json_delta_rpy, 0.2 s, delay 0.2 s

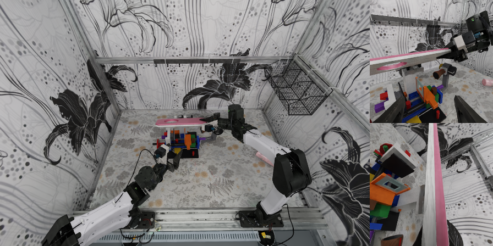R 414 -37 259, 39 88 -28, 57 1 82, 14. L 243 109 260, 85 -53 6, -53 -85 0, 64. Camera -129 58 895, 64 0 -77, -1 -100 -1

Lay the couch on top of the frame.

{"right": {"position": {"x": 0.2, "y": -2.7, "z": -0.2}, "grip": 0.00}, "left": {"grip": 0.69}}
